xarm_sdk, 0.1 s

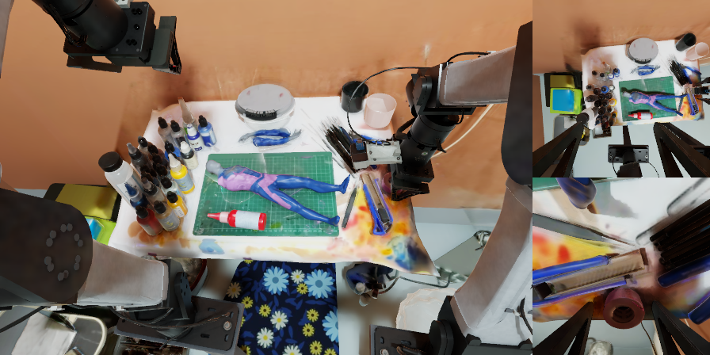R 329 -160 15, -1 13 -99, 100 4 -1, 77. L 273 256 319, 46 0 -89, 1 -100 1, 92. Camera -79 -3 569, 57 17 -81, 17 -98 -9
right.set_servo_cartesian([329.2, -160.4, 14.7, -179.4, -7.7, 92.0])
right.set_gripper_position(709)
left.set_servo_cartesian([273.5, 256.2, 318.8, 179.7, -27.5, 0.5])
left.set_gripper_position(850)

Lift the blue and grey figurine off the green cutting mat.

right.set_servo_cartesian([331.0, -160.3, 26.8, -179.9, -7.7, 92.0])
right.set_gripper_position(719)
left.set_servo_cartesian([273.5, 256.2, 319.0, 179.7, -27.5, 0.5])
